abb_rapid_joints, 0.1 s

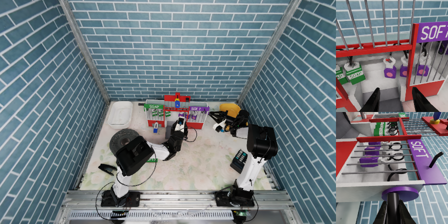R joints -12 117 58 56 -74 -91, 463 -238 173, 47 88 -1, 3 0 100, 17. L joints -51 114 55 53 -38 -3, 396 -33 170, 97 -24 -7, -24 -97 -1, 47. Camera -126 60 893, 64 -1 -77, 0 -100 1
T_ROB_R: MoveAbsJ [-12.5,117.2,58.5,56.3,-74.3,-91.0], vmax, fine, tool0;
T_ROB_R: g_MoveTo 17.2;
T_ROB_L: MoveAbsJ [-51.3,113.6,55.1,53.1,-37.9,-2.6], vmax, fine, tool0;
T_ROB_L: g_MoveTo 47.4;

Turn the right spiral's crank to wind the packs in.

T_ROB_R: MoveAbsJ [-12.9,116.0,62.7,51.6,-79.6,-92.2], vmax, fine, tool0;
T_ROB_R: g_MoveTo 11.5;
T_ROB_L: MoveAbsJ [-56.6,106.5,62.9,33.0,-50.0,-5.1], vmax, fine, tool0;
T_ROB_L: g_MoveTo 38.0;
